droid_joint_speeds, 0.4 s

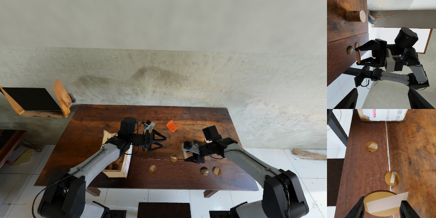R joints 20 88 57 -37 -41 -60, 272 -95 136, 5 72 -69, 100 -5 2, 48. L joints -20 86 55 -1 66 -61, 289 38 243, 1 -98 -22, 1 -22 98, 72. Camera -49 47 867, 67 -2 -74, 0 -100 3

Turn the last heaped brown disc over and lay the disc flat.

[0.21, 0.09, -0.09, -0.06, 0.66, 0.06, 0.56, 0.18, 0.00, 0.37, -1.03, 0.00, 0.65, 0.24]
